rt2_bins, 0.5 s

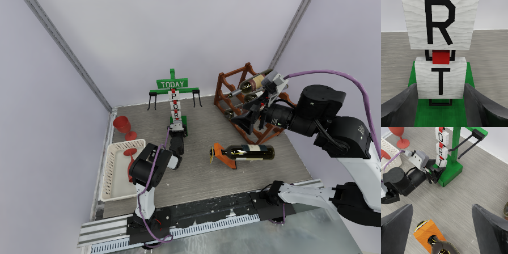R 244 -104 443, 73 62 -27, 65 -76 0, 69. L 459 107 111, 99 -8 7, -9 -100 1, 50. Camera -27 107 824, 53 -8 -84, -17 -99 -1

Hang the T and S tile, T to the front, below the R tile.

0 128 128 128 128 128 128 52 128 128 128 128 128 127 133
